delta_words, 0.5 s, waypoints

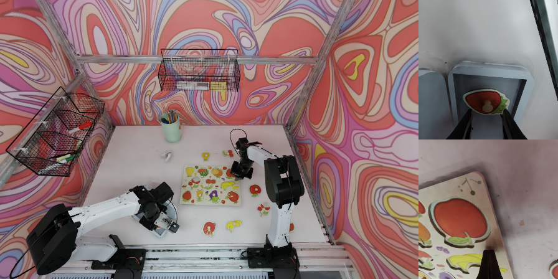R 145 872 477, -19 98 -4, 93 17 -33, 0. L -222 860 262, 0 100 0, -50 0 -87, 35. Camera 895, 0 76 65, 100 0 0

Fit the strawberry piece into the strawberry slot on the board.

R right 0 tipaway 0 L left 2 down 19 near 3 tipnear 3 tipleft 3 close 15
